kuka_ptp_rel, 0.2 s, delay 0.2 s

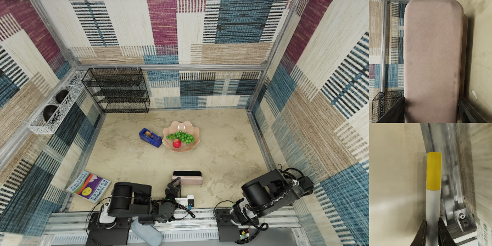R joints -72 80 33 -27 -6 -58, 95 -536 18, 18 -22 -96, -23 -96 18, 15. L joints -89 121 25 78 -62 69, 158 -25 54, 89 -42 -17, -19 -1 -98, 68. Camera -123 -60 895, 64 0 -77, -2 -100 -1

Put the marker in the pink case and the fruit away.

R: PTP_REL {A1 0.44, A2 -2.25, A3 1.15, A4 -3.57, A5 0.08, A6 0.16}
R: GRIP(8.0)
L: GRIP(62.2)
